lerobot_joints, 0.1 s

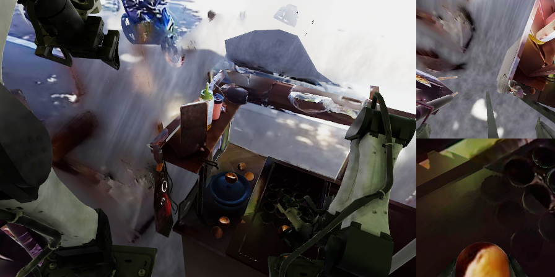R joints -21 159 22 66 -29 -54, 222 -226 -210, 46 35 -82, 62 -79 0, 41. L joints 12 78 100 -84 7 12, 282 268 304, 48 -2 -88, -4 -100 1, 92. Camera -177 16 548, 73 3 -69, 6 -100 3
{"right_j1.pos": -21.4, "right_j2.pos": 158.6, "right_j3.pos": 22.2, "right_j4.pos": 65.7, "right_j5.pos": -29.2, "right_j6.pos": -54.4, "right_grip.pos": 45, "left_j1.pos": 11.7, "left_j2.pos": 78.3, "left_j3.pos": 99.5, "left_j4.pos": -84.0, "left_j5.pos": 7.2, "left_j6.pos": 12.3, "left_grip.pos": 100}

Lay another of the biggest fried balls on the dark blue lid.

{"right_j1.pos": -21.1, "right_j2.pos": 157.8, "right_j3.pos": 21.9, "right_j4.pos": 65.6, "right_j5.pos": -28.9, "right_j6.pos": -53.8, "right_grip.pos": 45, "left_j1.pos": 11.7, "left_j2.pos": 78.3, "left_j3.pos": 99.5, "left_j4.pos": -84.0, "left_j5.pos": 7.2, "left_j6.pos": 12.3, "left_grip.pos": 100}
